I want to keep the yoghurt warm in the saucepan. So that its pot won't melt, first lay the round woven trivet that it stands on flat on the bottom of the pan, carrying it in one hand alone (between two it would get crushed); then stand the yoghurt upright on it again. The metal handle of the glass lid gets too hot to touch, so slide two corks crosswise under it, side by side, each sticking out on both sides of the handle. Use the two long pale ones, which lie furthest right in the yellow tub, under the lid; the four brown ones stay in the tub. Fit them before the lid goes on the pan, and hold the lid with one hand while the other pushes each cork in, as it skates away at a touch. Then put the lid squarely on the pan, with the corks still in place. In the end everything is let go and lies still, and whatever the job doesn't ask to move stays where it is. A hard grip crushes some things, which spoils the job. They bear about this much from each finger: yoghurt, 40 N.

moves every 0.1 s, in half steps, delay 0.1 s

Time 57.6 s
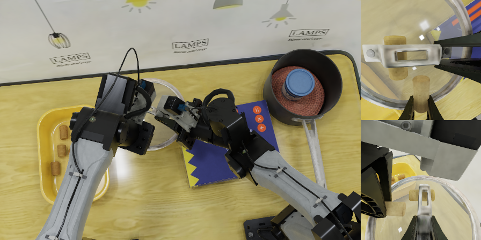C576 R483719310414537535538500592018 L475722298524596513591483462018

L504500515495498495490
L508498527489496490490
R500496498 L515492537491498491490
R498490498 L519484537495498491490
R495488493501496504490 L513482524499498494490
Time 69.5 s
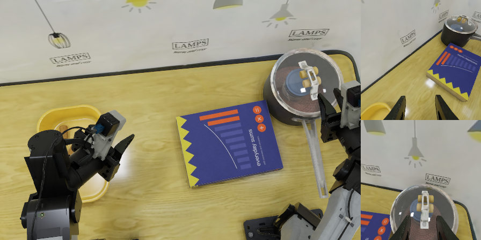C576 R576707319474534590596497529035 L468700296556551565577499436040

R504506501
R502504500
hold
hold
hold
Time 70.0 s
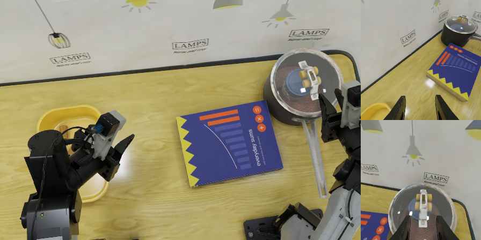C576 R577707319475535590596497527035 L468700296556551565577499436040

hold
hold
hold
hold
hold
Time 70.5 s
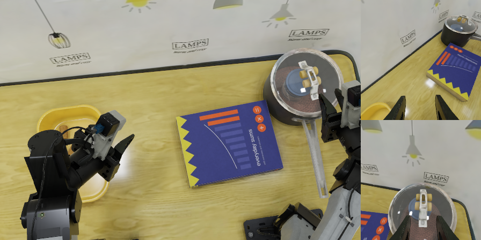C576 R577708319476535590596497527035 L468700296556551565577499436040

hold
hold
hold
hold
hold
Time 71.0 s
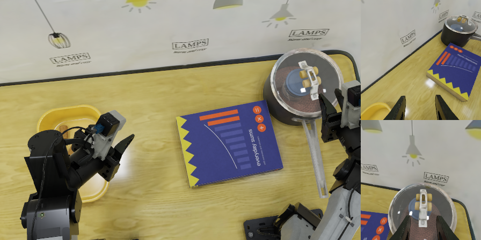C576 R577708319476535590596497527035 L468700296556551565577499436040

hold
hold
hold
hold
hold
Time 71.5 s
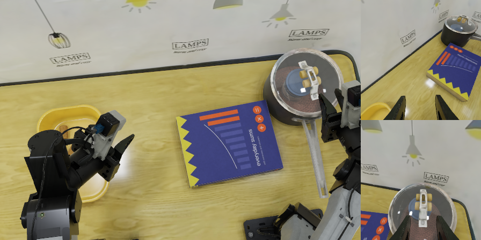C576 R577708319476535590596497527036 L468700296556551565577499436040

done
